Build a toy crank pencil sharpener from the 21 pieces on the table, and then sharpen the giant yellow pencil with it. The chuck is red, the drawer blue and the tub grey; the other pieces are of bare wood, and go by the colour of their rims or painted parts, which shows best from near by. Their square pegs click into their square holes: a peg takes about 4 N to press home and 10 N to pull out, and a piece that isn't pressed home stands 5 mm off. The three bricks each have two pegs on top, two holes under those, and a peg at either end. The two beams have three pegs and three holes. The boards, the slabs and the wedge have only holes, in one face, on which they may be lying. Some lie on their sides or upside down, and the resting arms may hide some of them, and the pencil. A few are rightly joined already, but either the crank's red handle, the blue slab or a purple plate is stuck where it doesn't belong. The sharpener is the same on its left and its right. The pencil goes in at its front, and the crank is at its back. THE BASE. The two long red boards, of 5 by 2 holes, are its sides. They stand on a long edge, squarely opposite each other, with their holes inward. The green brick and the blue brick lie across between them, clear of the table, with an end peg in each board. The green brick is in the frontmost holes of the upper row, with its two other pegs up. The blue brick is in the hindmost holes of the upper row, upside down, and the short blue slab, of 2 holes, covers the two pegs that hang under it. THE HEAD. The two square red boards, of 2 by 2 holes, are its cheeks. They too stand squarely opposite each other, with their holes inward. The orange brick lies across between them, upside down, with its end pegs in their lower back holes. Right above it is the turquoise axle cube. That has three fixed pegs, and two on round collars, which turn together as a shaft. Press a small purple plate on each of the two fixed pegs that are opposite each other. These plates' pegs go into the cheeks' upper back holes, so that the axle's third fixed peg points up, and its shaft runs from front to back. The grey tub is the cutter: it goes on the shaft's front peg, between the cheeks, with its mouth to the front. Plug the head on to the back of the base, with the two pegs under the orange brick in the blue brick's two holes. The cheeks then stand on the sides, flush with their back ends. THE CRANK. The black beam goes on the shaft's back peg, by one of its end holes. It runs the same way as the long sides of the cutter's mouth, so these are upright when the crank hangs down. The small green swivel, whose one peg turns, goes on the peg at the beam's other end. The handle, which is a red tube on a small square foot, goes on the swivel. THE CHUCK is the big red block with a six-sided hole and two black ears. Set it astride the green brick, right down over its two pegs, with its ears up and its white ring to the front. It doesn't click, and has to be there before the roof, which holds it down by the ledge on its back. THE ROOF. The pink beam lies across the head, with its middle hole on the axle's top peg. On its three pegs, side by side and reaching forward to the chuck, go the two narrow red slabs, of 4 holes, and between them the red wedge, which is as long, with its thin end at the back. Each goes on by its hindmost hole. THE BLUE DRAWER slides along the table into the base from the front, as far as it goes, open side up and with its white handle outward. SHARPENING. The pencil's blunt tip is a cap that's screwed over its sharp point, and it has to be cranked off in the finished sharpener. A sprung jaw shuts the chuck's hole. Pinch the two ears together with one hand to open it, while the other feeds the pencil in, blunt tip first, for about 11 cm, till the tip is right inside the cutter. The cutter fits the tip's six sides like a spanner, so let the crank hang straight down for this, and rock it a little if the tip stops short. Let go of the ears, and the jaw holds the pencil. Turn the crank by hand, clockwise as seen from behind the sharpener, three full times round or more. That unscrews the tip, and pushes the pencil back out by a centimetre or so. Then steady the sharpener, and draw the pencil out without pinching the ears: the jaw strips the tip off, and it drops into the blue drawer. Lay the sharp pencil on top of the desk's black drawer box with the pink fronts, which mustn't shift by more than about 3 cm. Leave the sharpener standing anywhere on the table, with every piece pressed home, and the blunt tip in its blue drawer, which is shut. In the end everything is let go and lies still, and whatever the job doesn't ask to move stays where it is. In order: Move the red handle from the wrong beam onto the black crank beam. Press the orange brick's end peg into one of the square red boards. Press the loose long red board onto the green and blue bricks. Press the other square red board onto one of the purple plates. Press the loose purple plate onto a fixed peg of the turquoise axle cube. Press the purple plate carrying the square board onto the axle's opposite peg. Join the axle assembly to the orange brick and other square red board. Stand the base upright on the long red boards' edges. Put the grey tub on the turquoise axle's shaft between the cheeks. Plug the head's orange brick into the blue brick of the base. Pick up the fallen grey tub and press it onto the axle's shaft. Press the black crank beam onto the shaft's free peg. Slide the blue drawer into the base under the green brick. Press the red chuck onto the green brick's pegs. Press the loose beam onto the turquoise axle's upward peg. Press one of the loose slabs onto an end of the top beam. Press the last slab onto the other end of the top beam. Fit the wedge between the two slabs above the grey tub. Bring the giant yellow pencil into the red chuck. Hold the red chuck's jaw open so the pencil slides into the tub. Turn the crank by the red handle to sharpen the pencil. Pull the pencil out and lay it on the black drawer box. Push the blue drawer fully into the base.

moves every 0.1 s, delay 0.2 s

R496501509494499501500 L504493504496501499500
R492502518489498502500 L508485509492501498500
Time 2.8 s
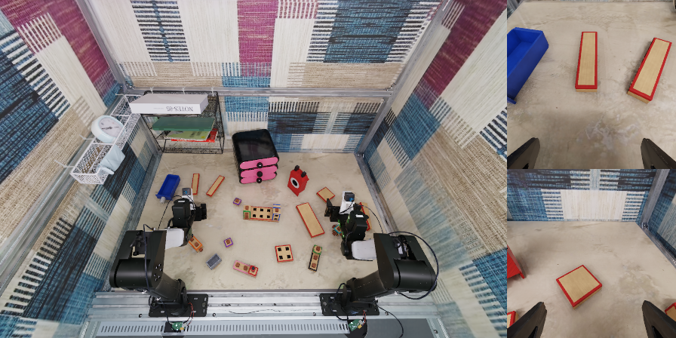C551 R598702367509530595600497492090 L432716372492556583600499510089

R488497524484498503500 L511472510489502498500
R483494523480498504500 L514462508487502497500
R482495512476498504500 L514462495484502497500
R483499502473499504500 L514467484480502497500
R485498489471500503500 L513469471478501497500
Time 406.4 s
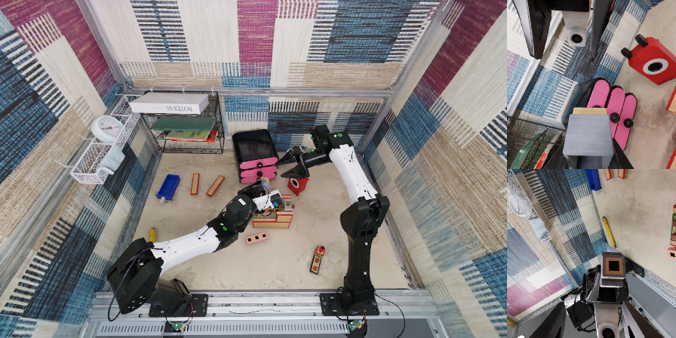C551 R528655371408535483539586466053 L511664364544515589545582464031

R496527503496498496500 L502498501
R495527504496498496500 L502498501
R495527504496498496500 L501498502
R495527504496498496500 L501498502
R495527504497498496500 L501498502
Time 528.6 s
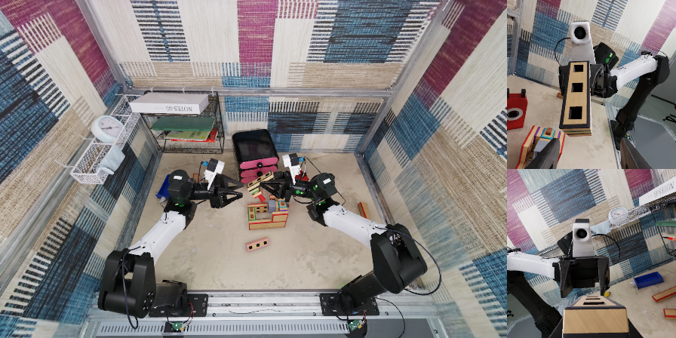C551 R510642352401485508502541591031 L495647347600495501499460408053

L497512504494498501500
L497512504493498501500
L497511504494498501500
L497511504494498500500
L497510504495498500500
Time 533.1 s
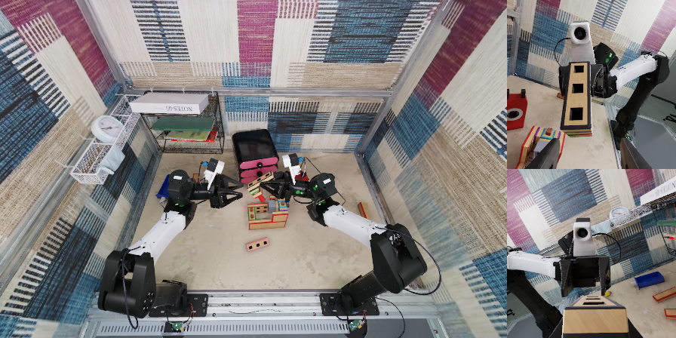C551 R510642351401485508501541591031 L495647347600495501499460408053

R512438526505507500490 L499533521501494504500
R519419529507509500490 L504544529502492506500
R525421527508512497490 L510563536505492511500
R529429525507514494490 L514575539510491515500
R529462529507516486490 L517586532514493521500
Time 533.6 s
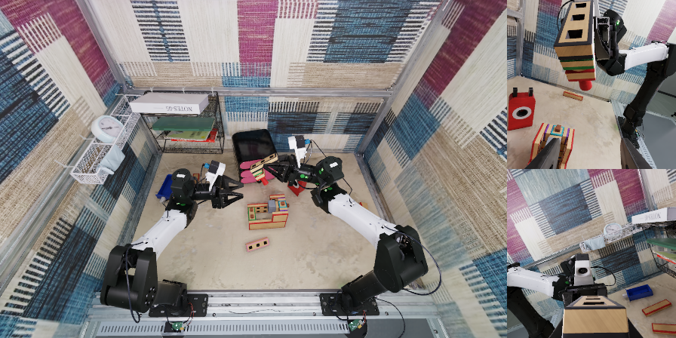C551 R514625360402484514507537593031 L495653350600497503502466406053

R529490535508518480490 L517594523515496525500
R528529539507517472490 L514588513514499525500
R527558543506515466490 L512580505513502524500
R528583539505509461490 L511565501508502519500
R530596531504504458490 L512551500505502515500
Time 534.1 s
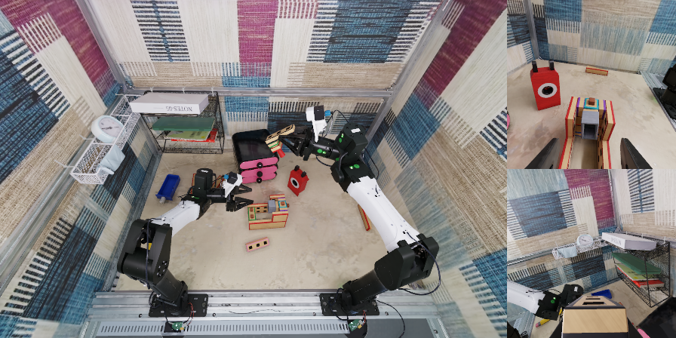C551 R526610372406497533532520593031 L503678359598517508511487401053

R534598513504497458490 L513538501501500510500
R536593498505490459490 L513529503499499507500
R537588483504482463490 L507522503497498505500
R538584474503477466490 L502517504497498503500
R535583465500473472490 L499515504497497503500
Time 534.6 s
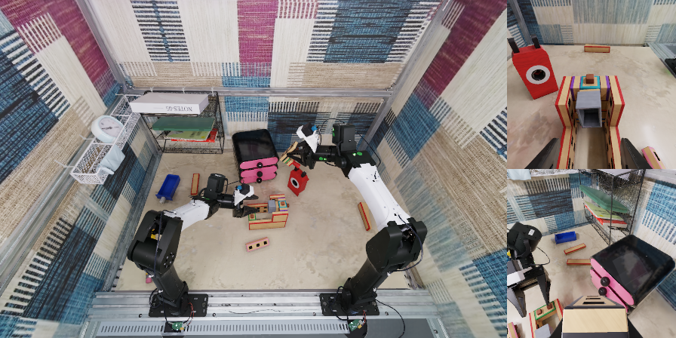C551 R538645384417542538542500591031 L510691358596529506507497400053

R532582460498471476490 L498514504497498502500
R525582458496474483490 L498515503496498502500
R519585457494477488490 L498515502496498502500
R513578460494481492490 L498515502495498502500
R508566466495485495490 L498516502495498503500
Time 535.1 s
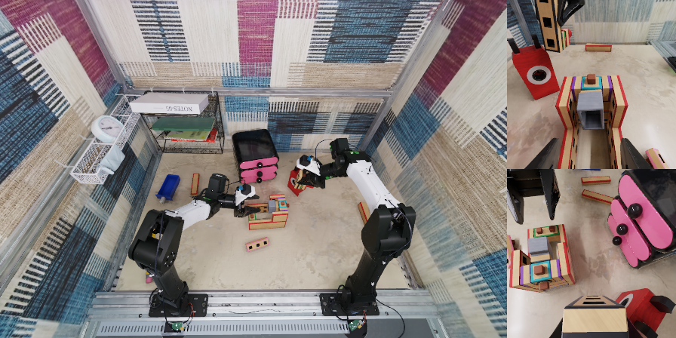C551 R550678375429569515514493599031 L510691359595529507508499400053

R503547474498488498490 L498516501495498503500
R498535479499491499490 L498516501495498503500
R491520485500493501490 L498516501495499502500
R485511488500495501490 L498516501495499502500
R481503491500497502490 L498516501494499502500
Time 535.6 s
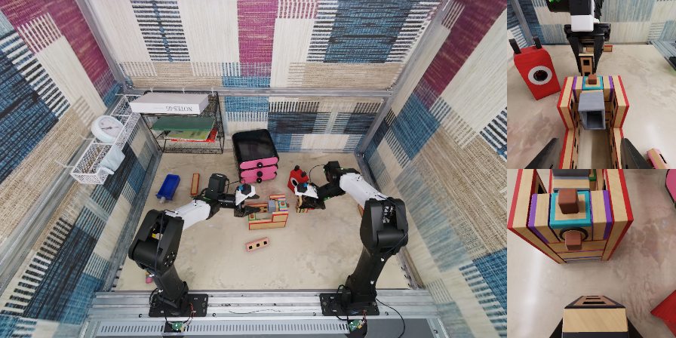C551 R553703363434575499499500600031 L510691359595529508508500400053

R479499492499498502490 L498515501495499502500
R486496493498499503490 L498515501495499502500
R492493494498500503490 L498515500495499502500
R495493494497500503490 L498515500495499502500
R496493493497500503490 L498515500495499502500
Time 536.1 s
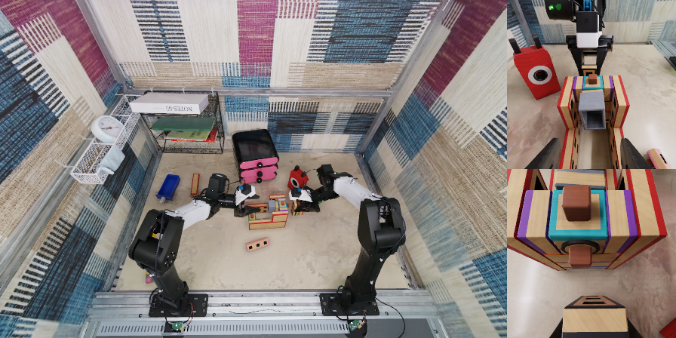C551 R548706362435576499496497600031 L510691359595529508508499400053

R496493492496500503490 L498515500495499502500
R496493492496500503490 L498515500495499502500
R496493492496500503490 L498514500495499502500
R496493492497499503490 L498510500496499502500
R496493492497499503490 L498506500497499501500
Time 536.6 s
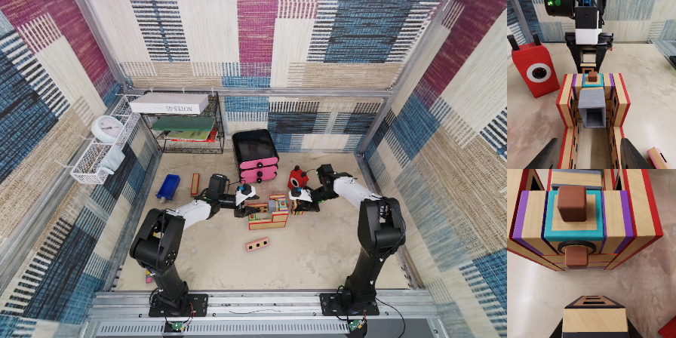C551 R548706363435576500496497600031 L510693359595530507508498400053

R496493492497499503490 L499505499
R496493492497499503490 L499505499
R496493492497499503490 L499504499
R496493492497499503490 L498505500
R496493492497499503490 L498504500
R496493492497499502490 L498505499
R497494494498500502490 L499504499
R497494496 L499504499
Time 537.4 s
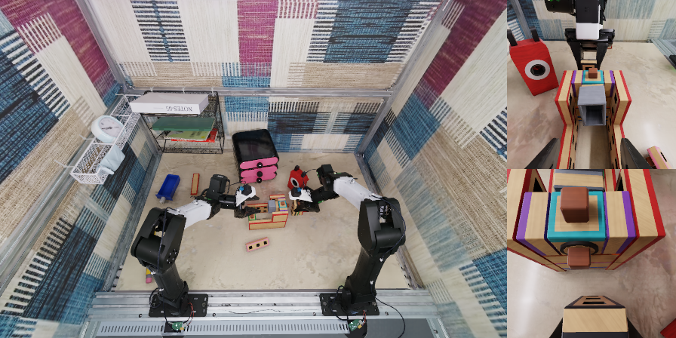C551 R548706362434576498496499600031 L510694359595530507508497400053

R498494498 L499505499
R498495498 L498504500
R498495498 L498504500
R498495498 L498504500
R498495498 L499504499
R498494498 L499504499
R498495499 L499504499
R499496499 L499504499
R499496499 L499504499
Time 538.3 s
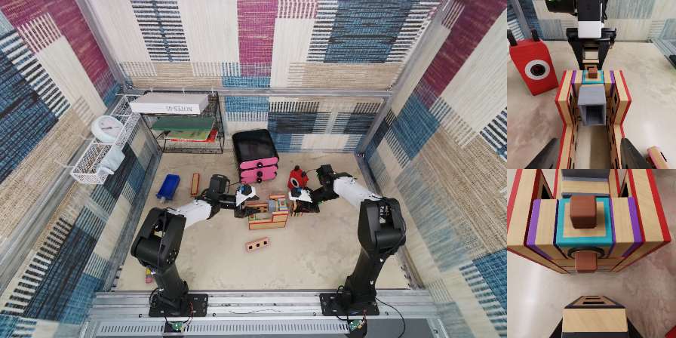C551 R547706361434575497496500600031 L510694359595530507508497400053

R499497499 L499504499
R499497499 L499504499
R499497499 L499504499
R499497499 L499504499
R499497499 L499503499
R499497499 L500503498
R499498499 L500502498
L500502499
hold
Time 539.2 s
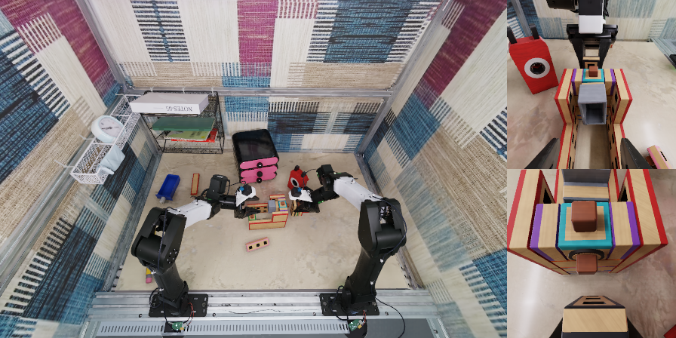C551 R547705361433575498496500600031 L510694359595531507509496400053

L500502499
L500501499
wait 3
L504503499498500501500
L509504498496500501500
L513506499494500502500
L516505499494500502500
L517502502496499501500
L518500505
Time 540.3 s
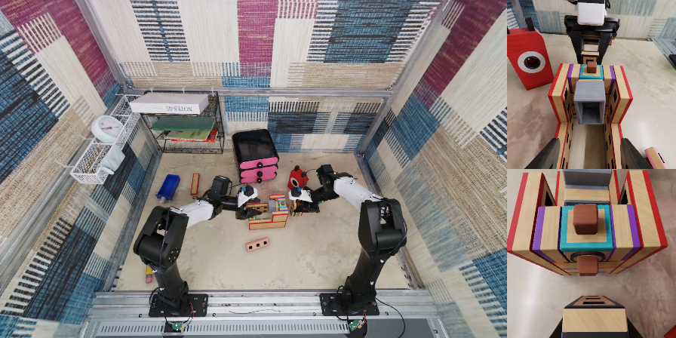C551 R547705361433574498496500600031 L512697358594533506509491401053

L518499506
L517497508503499498500
L514494509505499498500
L512491509505499498500
L509490509505500498500
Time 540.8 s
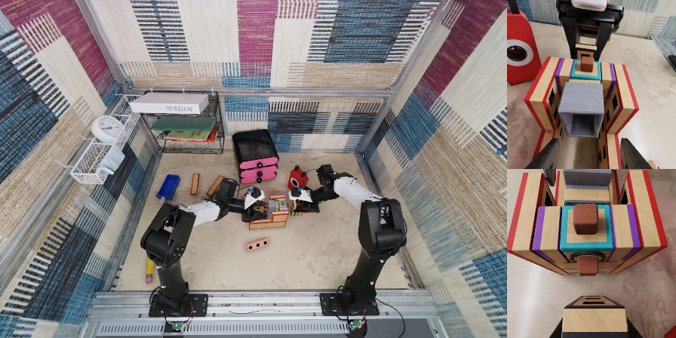C551 R547705361433574498496500600031 L518701357593536504510485402053

L507489508505500498500
L505490507505500498500
L504491506505500498500
L504491506505500498500
L504491505504500498500
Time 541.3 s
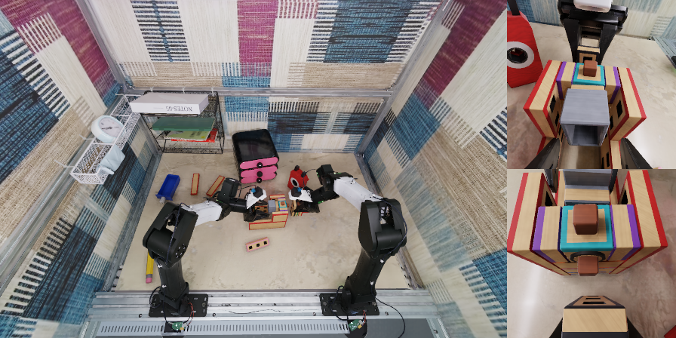C551 R547705361433574498496500600031 L519701358593536505510485402053

L504491505504500498500
L504491505504501498500
L504491505504501498500
L504491504504501498500
L504491504504501498500
L504491504504501498500
L504491504504501498500
L504491504504501498500
L504492504504501498500
L503494502503501498500
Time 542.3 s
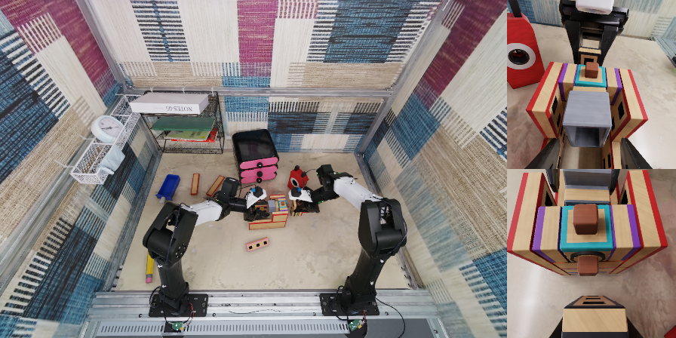C551 R547705361433574498496500600031 L519701358593536505511486402053

L502497501
L501498500
hold
hold
hold
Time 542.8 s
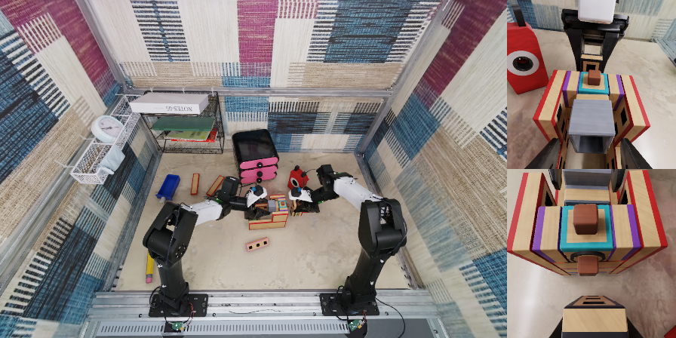C551 R547705361433574498496500600031 L520699359594534506510489401053

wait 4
L501499499500500500460
L501500499500500500460
L501500499500500500465
L500500500500500500470
L500500500500500500470
L500500500500500500470
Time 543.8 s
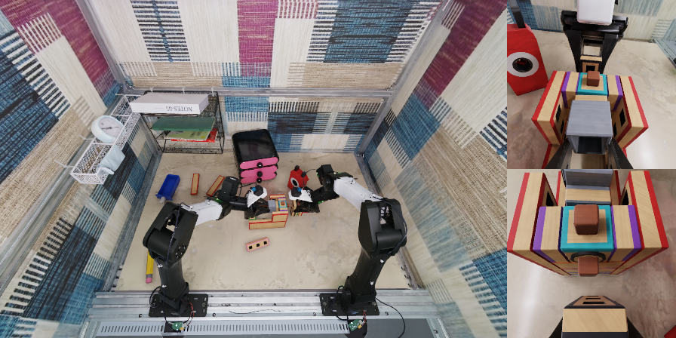C551 R547705361433574498496500600031 L520699359594534506510489401030

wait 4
L500500500504500500490
L500500500508500501490
L500500500508500501490
L500500500507500501490
L500500499505500501490
L500500499504500501490
L500500499504499500490
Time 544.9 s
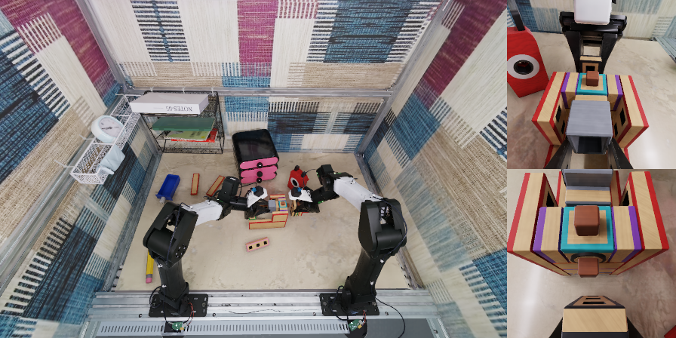C551 R547705361433574498496500600031 L520699359594534506509492401030

R498499499 L500500499502500500490
R495499498 L500500500499500500490
R493498497
R492498497
R495496500
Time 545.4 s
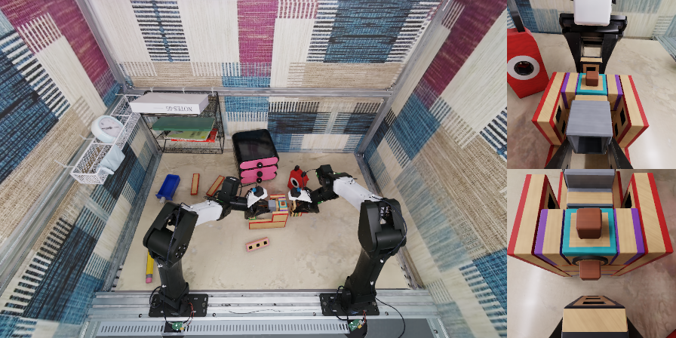C551 R546705360433574497496501600031 L521699360594534506509493401030

R497495503
R499495505
R500496505
R500496504
R500496504
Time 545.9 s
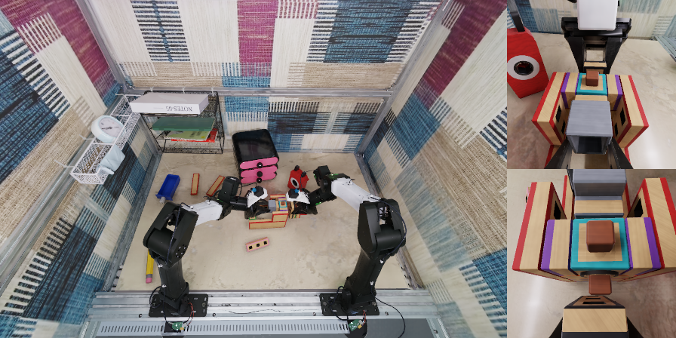C551 R544705359433574495496503600031 L521699360594534506509493401030

R500496504
R500496504
R500496504
R500496503
R500498502
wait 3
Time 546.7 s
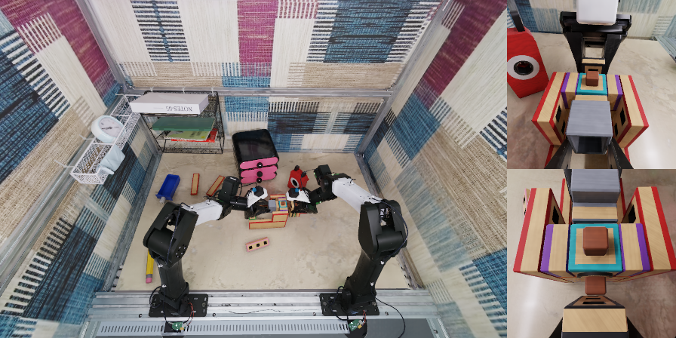C551 R544704360433574497496500600031 L521699360594534506509493401030

R499501501
R498502501
R496502501
R495502500
R494502500
R494502500
R496501501
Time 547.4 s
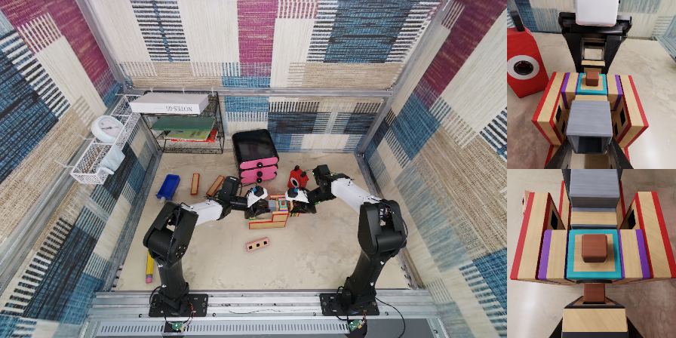C551 R543704360433574498496500600031 L521699360594534506509492401030

R498501500
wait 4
R492497497500498502490
R485494494499496505490
R478491491499494507490 L504497496501502499490
R472488489499493510490 L509494494502504498490
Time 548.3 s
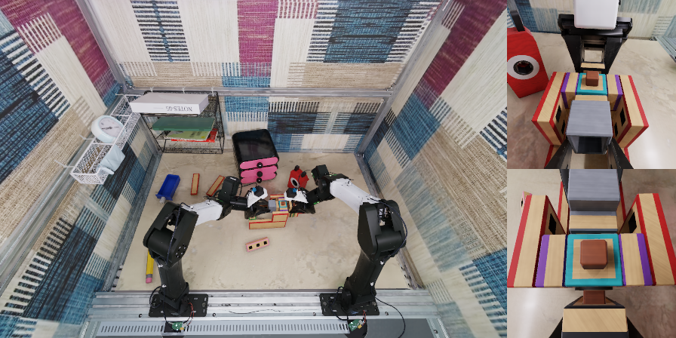C551 R542704360433574498497500600031 L521699360594534506509492401030

R465485486499491512490 L513492491503505497490
R459482484499489514490 L517489488503507497490
R461482484499490514490 L517489489503507497490
R463482484499490514490 L517489489503506497490
R465482485500490514490 L517489490503506497490
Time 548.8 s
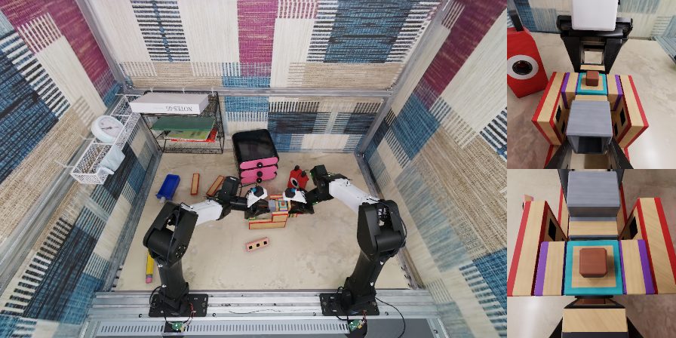C551 R541704359433574497497502600031 L520699359594534505508492401030

R466482486500490514490 L517489491503505497490
R476487491501492510490 L512492493502504497490
R486492495501495507490 L508495497502502498490
R495497500501497503490 L503497499501500499490
R504501504502500500490 L499500502500498500490
R503501504
R502501504
R502501503
R502501503
R502501503
R502501503
R502501503
R502501503
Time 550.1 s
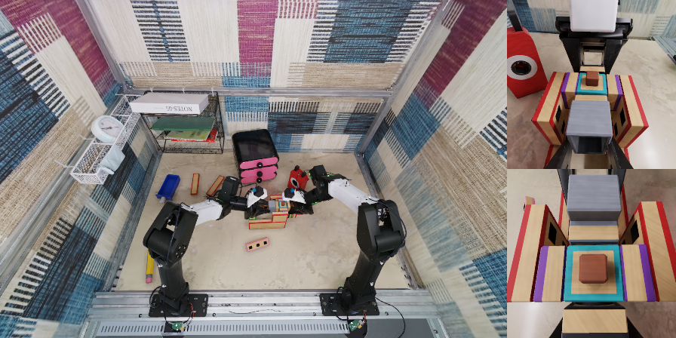C551 R540704359433574496497502600031 L520699359594534505508492401030

R501501502
R501501502
hold
R501501502
hold
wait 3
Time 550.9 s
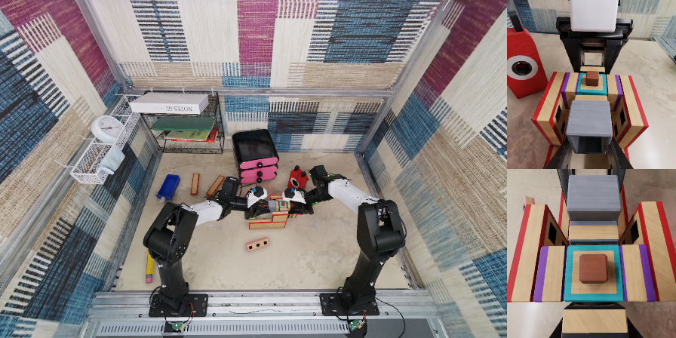C551 R540704359433574496497502600031 L521699359594533506509492401030

hold
R500501501501499500524 L499500501500500500516
R500501501501499500524 L499500500500500500516
R500501501500499500521 L500500500500500500515
R500501498497501499500 L500499498
R500501497496502499500 L500498497503503500500
R500501497495502499500 L500498497503504500500
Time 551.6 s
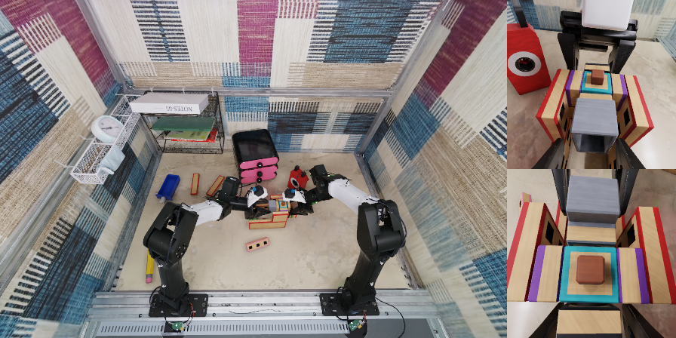C551 R540704360433574499494496600053 L520700360594534508512490401045

R501501497495502499500 L501498497503504499500
R501501497495503499500 L501498496503504499500
R507495498495503499500 L501498496504504499500
R513489499494503499500 L501498496504504499500
R522480498495503497500 L492494497504504500500
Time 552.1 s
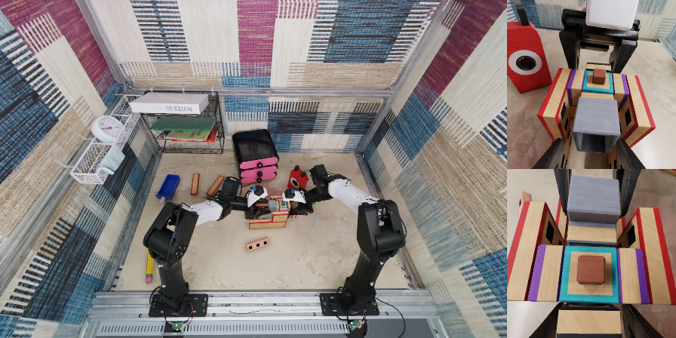C551 R540704360432574499493495600053 L520700360593535508512489401045

R528471498496504495500 L484491498504504500500
R533467492500505488500 L467483496504505501539
R535466485503506482500 L454475495504506500539
R532470483503507480500 L444475506501501503521
R530477485503508480500 L441478518498496505500
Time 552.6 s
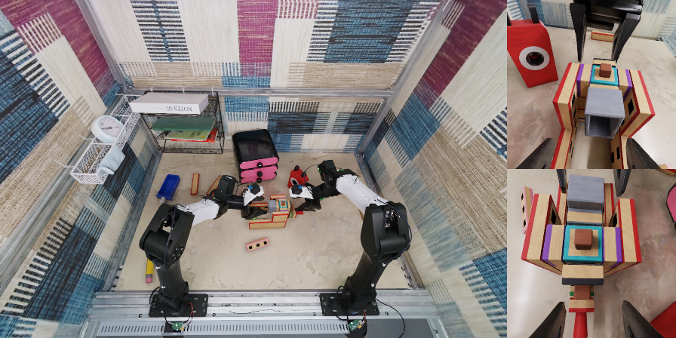C551 R548697361436577503495492600053 L514698362592537510515489402073

R525487489500508483500 L441489530493490509500
R521493490498508486500 L441500535489487512500
R515497492496507490500 L440511537486484514500
R510498494496506494500 L438523538483481516500
R507498495495506496500 L433532534480479517500
